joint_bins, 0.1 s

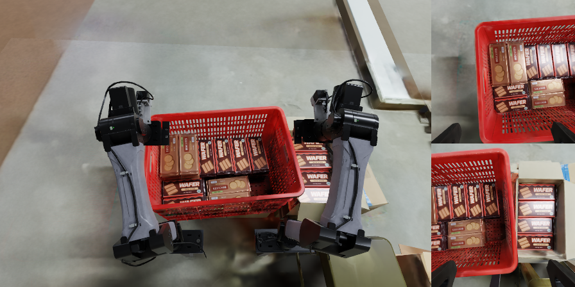R joints -14 77 99 -84 -6 -12, 276 -246 850, 46 1 -89, -1 -100 -1, 92. L joints 13 76 99 -84 7 11, 272 244 860, 49 -1 -87, 0 -100 1, 92. Camera -104 46 1480, 48 0 -88, -1 -100 0

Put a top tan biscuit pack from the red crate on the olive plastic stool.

135 125 120 134 132 135 255 130 124 123 130 129 130 255
